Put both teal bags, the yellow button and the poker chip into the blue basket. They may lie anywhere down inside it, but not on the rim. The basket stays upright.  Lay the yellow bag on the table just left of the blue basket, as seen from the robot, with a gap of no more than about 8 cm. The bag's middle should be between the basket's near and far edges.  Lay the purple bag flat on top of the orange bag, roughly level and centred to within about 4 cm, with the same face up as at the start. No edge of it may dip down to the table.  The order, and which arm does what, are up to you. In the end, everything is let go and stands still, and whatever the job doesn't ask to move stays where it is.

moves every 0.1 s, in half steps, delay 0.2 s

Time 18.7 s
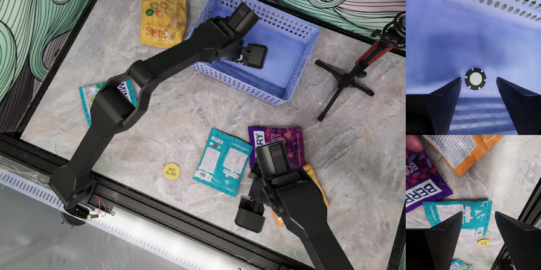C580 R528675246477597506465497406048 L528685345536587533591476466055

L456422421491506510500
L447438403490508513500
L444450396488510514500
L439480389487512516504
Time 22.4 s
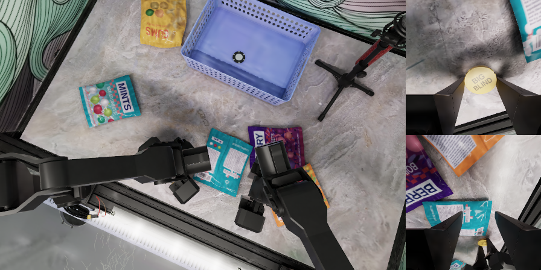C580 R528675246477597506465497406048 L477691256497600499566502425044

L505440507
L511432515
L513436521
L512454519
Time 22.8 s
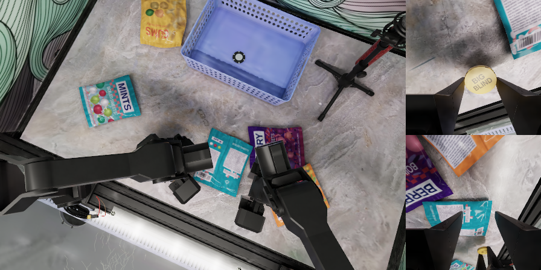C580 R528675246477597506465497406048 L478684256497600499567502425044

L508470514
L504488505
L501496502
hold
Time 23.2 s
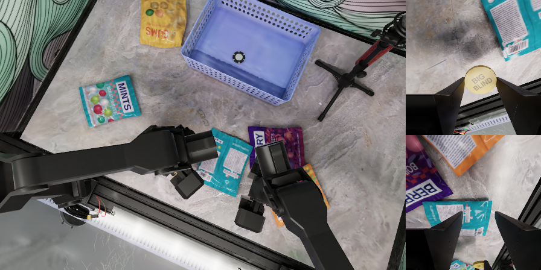C580 R528675246477597506465497406048 L480674260497600499567501425044

hold
L508492508501498497490
L514484518501494497490
L535468542503486492490
L549456562505480487490
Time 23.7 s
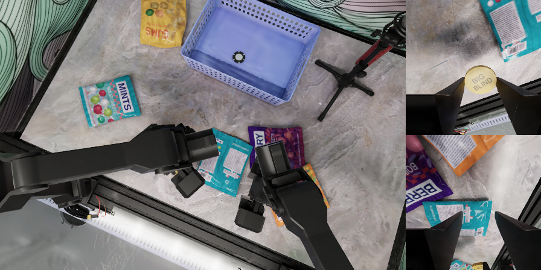C580 R528675246477597506465497406048 L481673260497600499567501426044

L567452585506478482490
L575454597507476480490
L583466606509478479490
L584480608511480478490
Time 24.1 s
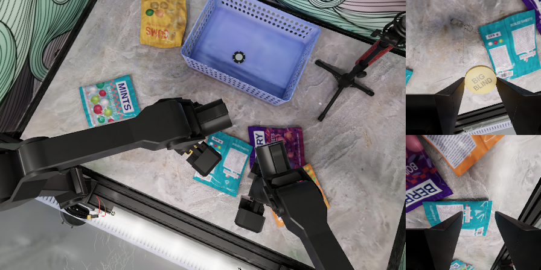C580 R528675246477597506465497406048 L492665275506600503576497436044

L584492610511482480490
L584494610511482480490
L586498609511484480490
L586500609511486480490
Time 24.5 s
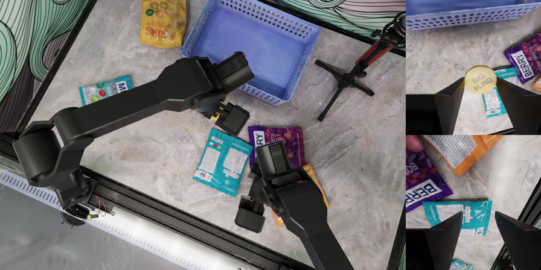C580 R528675246477597506465497406048 L509662296520597511584490446044

L584514608511488480490
L580530605512488482490
L575556597510490483490
L569572588511492485490
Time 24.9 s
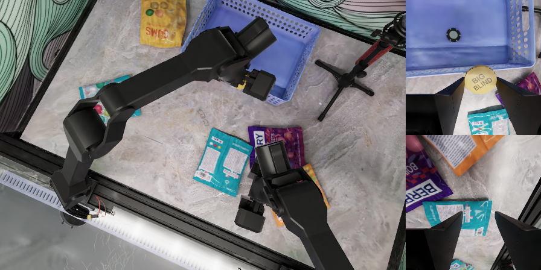C580 R528675246477597506465497406048 L525664315530593520586483452044

L551584566508494488490
L536584546505496491490
L518562523
L506542508
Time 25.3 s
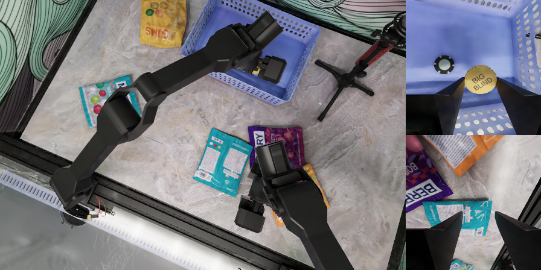C580 R528675246477597506465497406048 L539680333538588529587476456044

L500518500500500500519
L500506500500500500519
L500500500500500500518
hold
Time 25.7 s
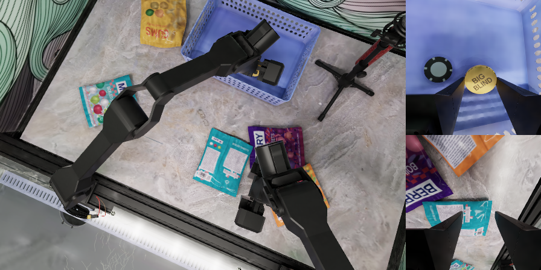C580 R528675246477597506465497406048 L540688335539587529587476457044

hold
hold
hold
hold
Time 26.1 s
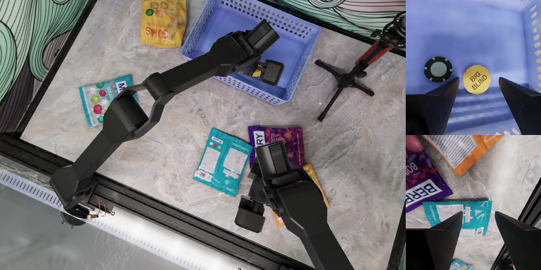C580 R528675246477597506465497406048 L540688335539587529587476457062

R500502500 L500488500
R500506500 L500476500
R500506500 L495448487498498496500
R500508500 L487428473496498495500
R500506500 L473416446491496489500
R500506500 L463414427487494484500
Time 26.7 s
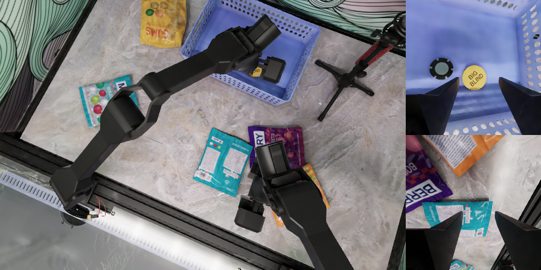C580 R528676246477597506465497406048 L539680334540587529587475458062

R500506500 L454428409483494481500
R499508498 L449440402483494479500
R500508500 L444480391481494480500
R500508500 L442506386478494479500
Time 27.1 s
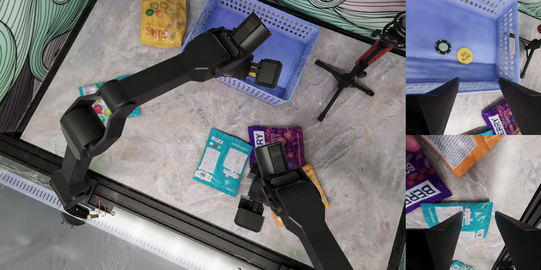C580 R528677246477597506466497406048 L532664319548585523585462464062

R500506500 L442530386476496479500
R502508499 L443540389477498481500
R500508500 L444544391475500482500
R500508500 L443544389475502482500
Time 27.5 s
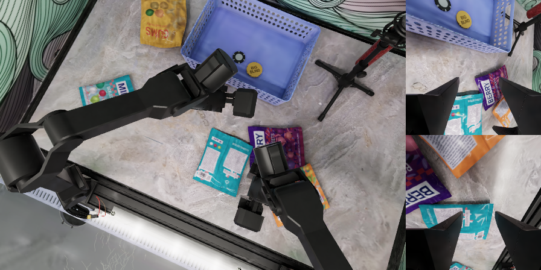C580 R528678246477597506466497406048 L520664296559580513580445474062

R502508499 L443542389474504485500
R502508499 L442542392475504487500
R499506498 L450536406478506488500
R499506498 L457532418481506491500
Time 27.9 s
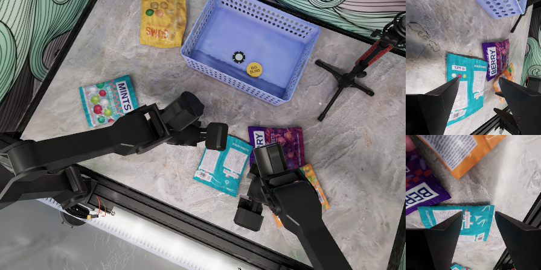C580 R528680246477597506465497406048 L508672274568574500573433484062

R500508500 L473520444486506493500
R500508500 L481516460490504498500
R500504500 L491506482
L495502493
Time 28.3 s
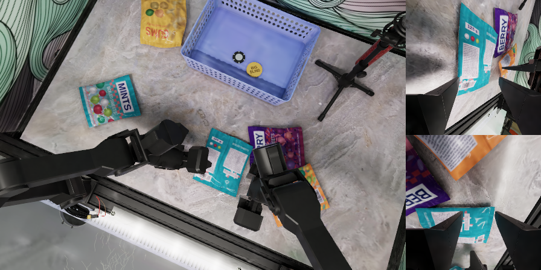C580 R528681246477597506465497406048 L500678260571569489568428491062

hold
hold
hold
R500512500 L502508499
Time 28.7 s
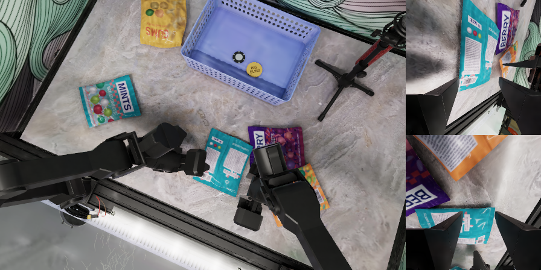C580 R528681246477597506465497406048 L499678258571569488568428491062

R501522502 L502514499
R499534503 L502524499
R499540503 L504526500
R499530503 L503522501
R499518503 L500514500
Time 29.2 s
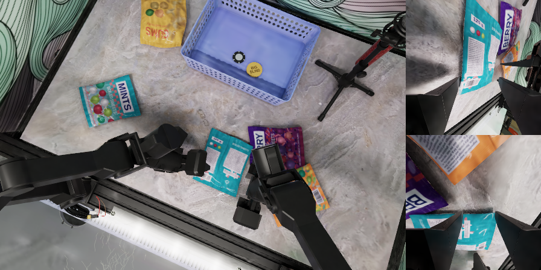C580 R528685246477597505465497406048 L500680258572569488568427491062

R494508502 L504510498
R496508502 L508510499
R496504502 L513504499
L514502498
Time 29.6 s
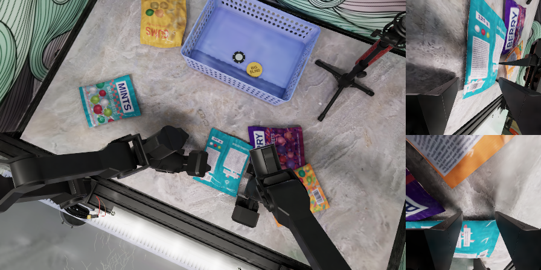C580 R528690246477597505466497406048 L501684258572569488568427491062

R496498502 L516500498
R497498503 L516500498
L511494500500498494500
L505488502500496489500
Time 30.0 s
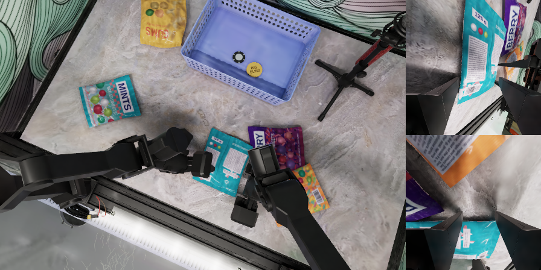C580 R527690246477597505466497406048 L503684258571569488569428491062

L503482501498496486500
L502480499498496484500
L503480501498496484500
L503482501498494484500
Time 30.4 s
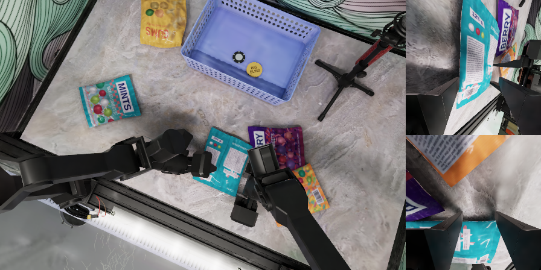C580 R527690247477597505466497406048 L504682258576564489563423493062

L506482500498494484500
L508482499499494483500
L521490498500496489500
L531498496
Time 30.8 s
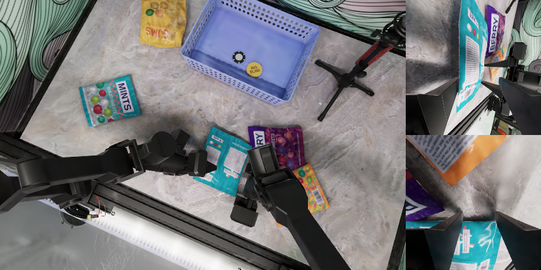C580 R527690247477597505466497406048 L506678258584554492554416497062

R504498498 L523500499499500498494
R506496498 L506502500499500498494
R507494497 L496504502499500498479
R508492494 L494504500500500500484
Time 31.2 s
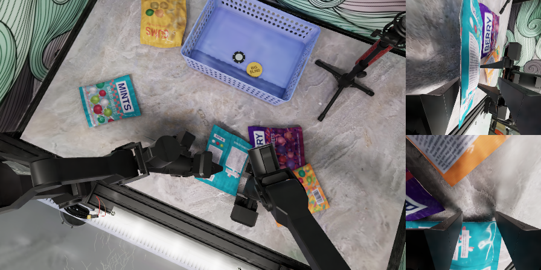C580 R527690247477597506465497406048 L510677257586551492551414497056

R508492494 L494504500500500500473
R507492497 L496502502500500500490
R507496495 L496502500500500500470
R505496496 L496504500500500500483
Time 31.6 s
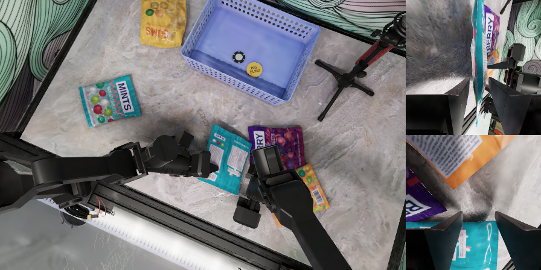C580 R529688246477597506465497406048 L509678257586551492551414498023

R507484495 L496490502500500500487
R510470494 L498472505500500500488
R527446487 L496446510500500500488
R541430479 L495424515500500500488
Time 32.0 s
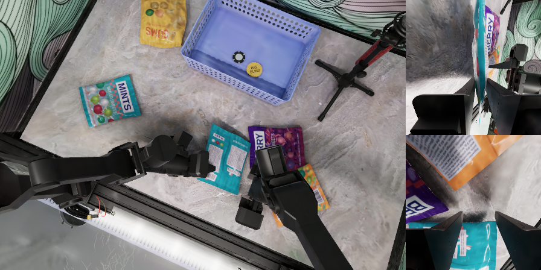C580 R530686245477597506465497406048 L508677257586551492551414498012

R536440483 L496436512
R525460487 L497456508
R511482495 L500480504
R503494497 L501492502
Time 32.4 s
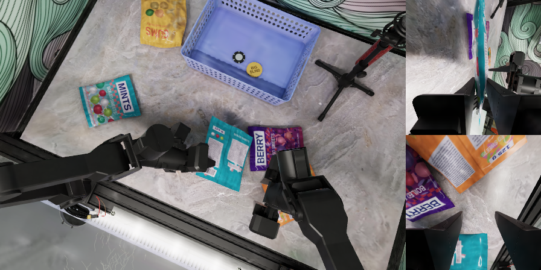C580 R537674243477597505465497406048 L507665260585551492551414498012

hold
hold
hold
hold
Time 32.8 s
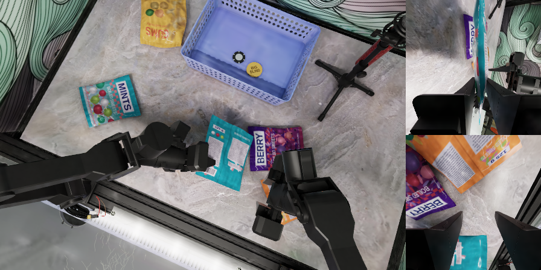C580 R537672242476597506465497406048 L507664260586551492551414498012

hold
L505490513500494500490
L509486527497488503490
L518470555493476509490
L526458578491468515490
L532446604488458518490
L537440615486454519490
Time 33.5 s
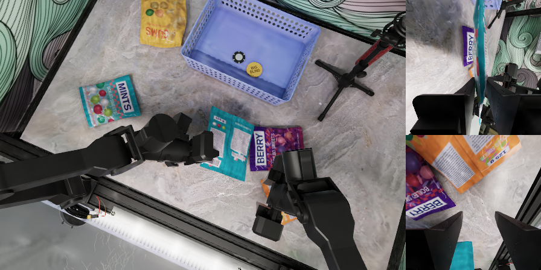C580 R537672242476597506465497406048 L510659268584555500554416506012

L540442624486450519490
L540450624489452520490
L540476628489450520490
L541498630489450520490
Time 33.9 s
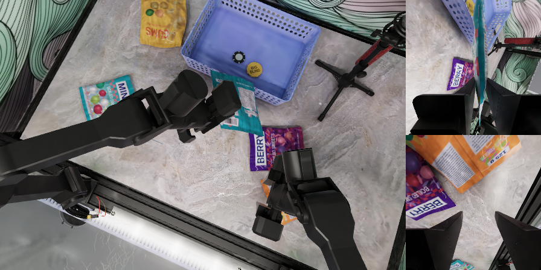C580 R537672242476597506465497406048 L518648291572566520559425531012

L542530628491452519490
L539548627493454516490
L540560622493458516490
L537560621495458515490
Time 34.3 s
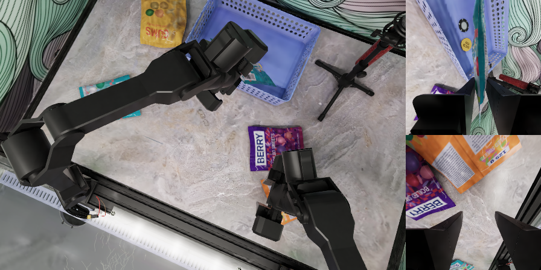C580 R537672242476597506465497406048 L527650317553576538554436554012

L530562600497464514490
L525566581497472514490
L514554544496484510490
L505542517496494506490
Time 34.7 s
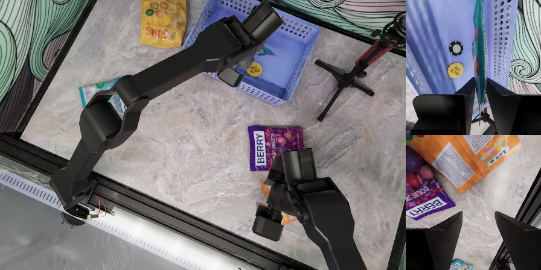C580 R537672242476597506465497406048 L534663339533582547545443569012

L500522504497498503509
L502508499
L502500499498500501518
L501502502499500503517
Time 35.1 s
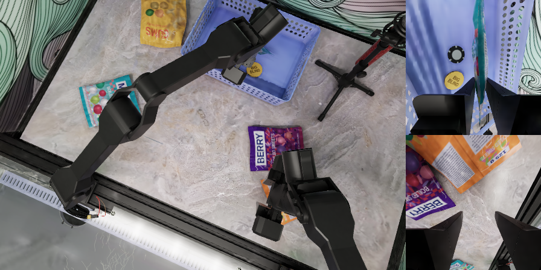C580 R537672242476597506465497406048 L535670343528584547544445571012

L501502502499498503528
L503504501499498503517
L503502501499500503528
L502502499500500500516
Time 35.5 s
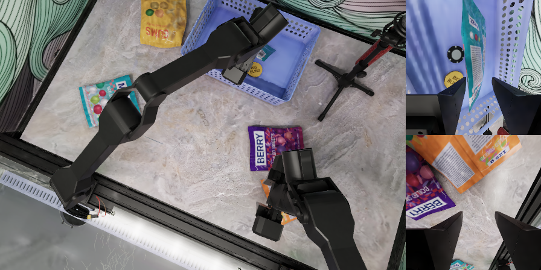C580 R537672242476597506465497406048 L535670343528583548544445571046

L500502500500500500509
hold
hold
hold
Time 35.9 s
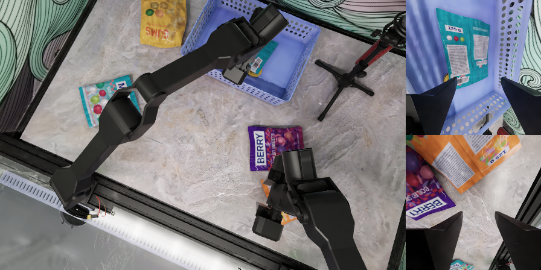C580 R537672242476597506465497406048 L535670343528583548543445571069

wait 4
R486500508507480497500 L494498492500500500511
R475502513513462495500 L489494483500500500511
R466502518515452494500 L477488475499502503500
R466502518514454492500 L466482471498504505500
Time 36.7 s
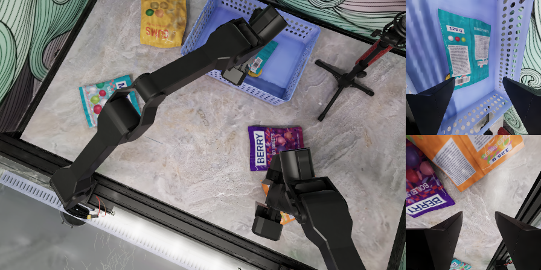C580 R537672242476597506469498405048 L535670342528583548544445571074

R460500523520444490500 L449476471497510514500
R452500526523436488500 L436470477497514519500
R440502533526422485500 L418466484493520525495
R431502537530414483500 L408464488490524528495
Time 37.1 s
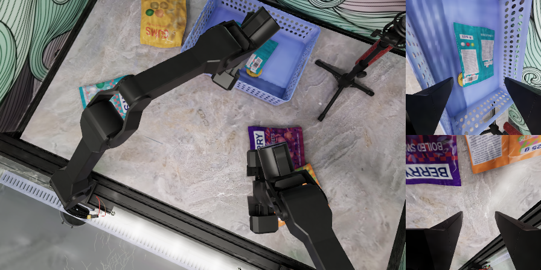C580 R529673246478597509504510401048 L528667337526585546548447570080

R426502541534410482506 L399472492489526531500
R424502540534410482506 L398482490486528529500
R422500543535412479505 L398500488484528528494
R421502544536412477500 L396512489483526527494
